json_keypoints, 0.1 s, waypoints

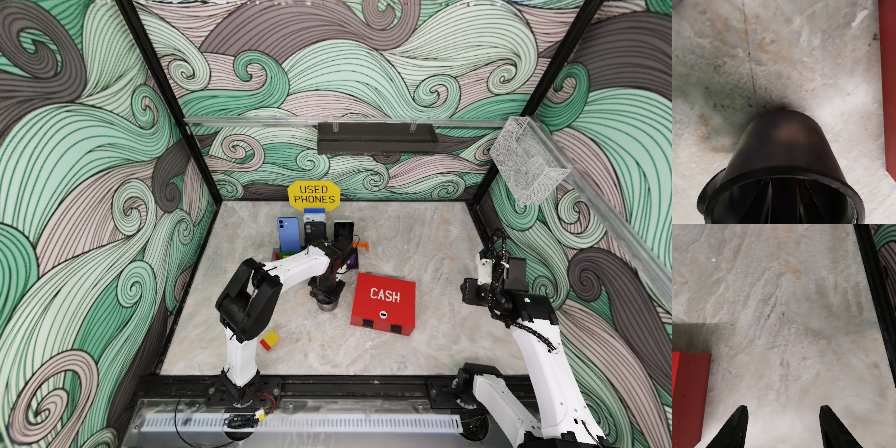R 235 -335 176, 56 -8 -82, -14 -99 0, 49. L 268 83 51, 0 0 -100, -49 -87 0, 20. Camera -120 60 894, 64 0 -77, 0 -100 1
{"right": {"points": [167.3, -325.6, 274.4, 239.7, -300.7, 175.7, 230.1, -369.4, 175.7]}, "left": {"points": [268.6, 82.7, 171.1, 258.5, 65.4, 51.1, 278.4, 100.4, 51.1]}}

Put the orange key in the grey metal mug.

{"right": {"points": [167.0, -325.8, 274.2, 239.6, -300.4, 175.7, 230.3, -369.6, 175.8]}, "left": {"points": [258.4, 93.2, 191.1, 248.4, 75.3, 71.1, 268.4, 110.4, 71.0]}}
